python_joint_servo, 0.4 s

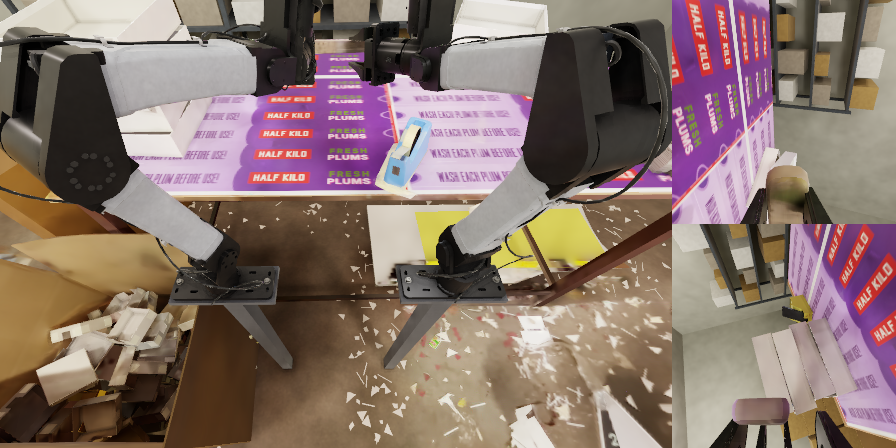R joints 16 80 55 9 -26 94, 401 -39 274, 72 66 -23, -29 -2 -96, 43. L joints -34 77 58 0 -33 -101, 395 74 285, 96 1 -27, 27 0 96, 23. Camera -243 0 552, 58 0 -81, 0 -100 -1
right.servo_j([0.279, 1.390, 0.966, 0.160, -0.450, 1.639])
right.gripper.move(0.043)
left.servo_j([-0.596, 1.343, 1.018, -0.009, -0.578, -1.755])
left.gripper.move(0.023)

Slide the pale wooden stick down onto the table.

right.servo_j([0.287, 1.428, 1.025, 0.156, -0.410, 1.643])
right.gripper.move(0.040)
left.servo_j([-0.594, 1.342, 1.021, -0.012, -0.562, -1.752])
left.gripper.move(0.000)
